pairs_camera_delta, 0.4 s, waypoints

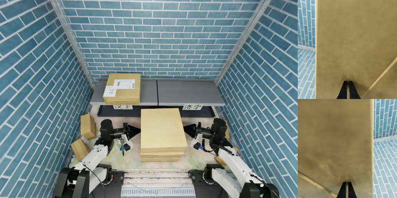R 205 176 719, -96 -16 24, -1 -81 -58, 3. L -59 188 719, 98 -9 17, -2 83 56, 3. Camera 881, 2 -64 -77

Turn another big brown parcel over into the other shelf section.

R: position x=-8 y=-41 z=-60 rotation rx=-25.8 ry=-7.3 rz=+3.3 grip=+1 | L: position x=+3 y=-55 z=-59 rotation rx=-25.3 ry=+4.5 rz=-4.0 grip=+1
